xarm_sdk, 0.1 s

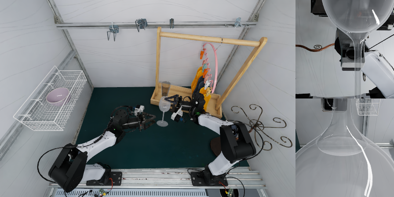R 361 -64 261, 19 98 0, 0 0 100, 68. L 248 16 251, 18 -98 -2, 3 -2 100, 45. Camera -130 40 866, 66 1 -75, 0 -100 -1
right.set_servo_cartesian([361.4, -64.0, 261.1, 89.8, 0.1, 169.0])
right.set_gripper_position(630)
left.set_servo_cartesian([248.0, 15.7, 250.6, 91.2, 1.6, 10.4])
left.set_gripper_position(420)

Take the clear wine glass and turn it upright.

right.set_servo_cartesian([361.8, -61.7, 257.6, 90.0, -0.6, 169.5])
right.set_gripper_position(566)
left.set_servo_cartesian([249.0, 15.0, 252.7, 91.1, 1.4, 10.3])
left.set_gripper_position(426)
